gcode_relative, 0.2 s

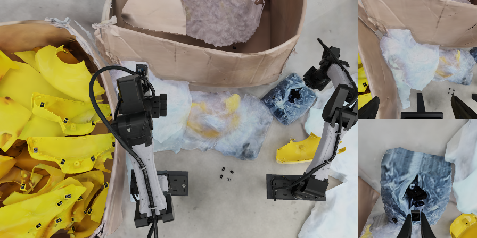R 474 -391 148, 0 0 -100, -67 -74 0, 11. L 268 305 617, 48 -1 -88, 0 -100 1, 92. Camera 58 195 1504, 17 1 -99, 3 -100 0

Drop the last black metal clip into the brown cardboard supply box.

T1 G91 G1 X-0.5 Y-0.3 Z-0.6 A0.0 B0.0 C0.0 S5.7
